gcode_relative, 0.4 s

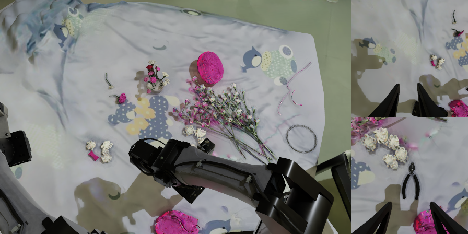R 180 -11 66, 17 -19 -97, -74 -67 0, 78. L 239 383 202, 34 9 -94, 25 -97 0, 36. Camera -27 33 886, 43 -3 -90, -8 -100 0

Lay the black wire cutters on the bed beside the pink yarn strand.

T1 G91 G1 X2.9 Y-4.6 Z-14.2 A0.0 B0.1 C0.0 S77.6
T2 G91 G1 X0.0 Y0.0 Z0.0 A0.0 B0.0 C0.0 S36.8
